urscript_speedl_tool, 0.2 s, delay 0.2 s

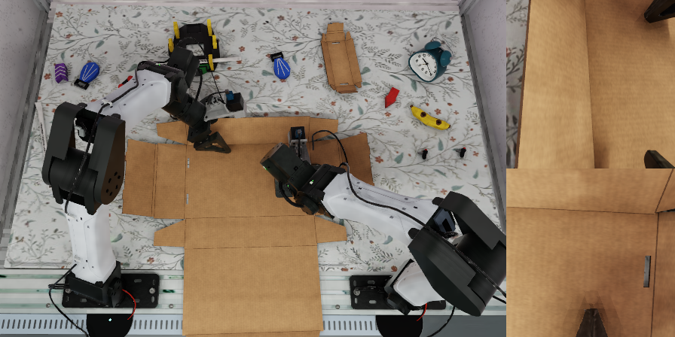R 100 850 266, -4 89 45, 100 1 7, 0. L -54 830 355, 66 72 -19, -3 -23 -97, 71. Camera 867, 1 95 31, 100 -1 0

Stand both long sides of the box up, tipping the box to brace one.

speedl(in_tool([0.000, 0.000, 0.002, 0.00, 0.00, 0.00]), a=5) # right
rq_move(255) # right
speedl(in_tool([-0.006, 0.002, 0.006, 0.18, 0.02, 0.19]), a=5) # left
rq_move(119) # left
